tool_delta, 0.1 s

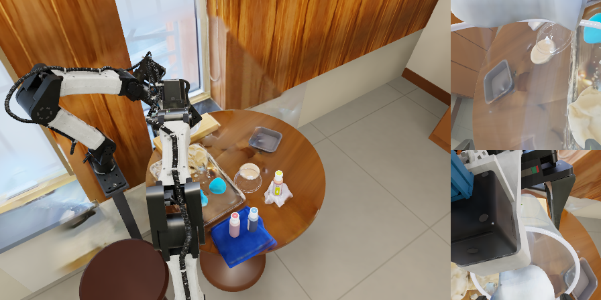R -125 703 711, -2 69 72, 77 -45 45, 50. L -129 778 792, 82 49 -29, -56 60 -57, 76. Camera 944, 0 76 65, 100 0 0

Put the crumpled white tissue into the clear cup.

R500501525502502498496 L500500500500500500490
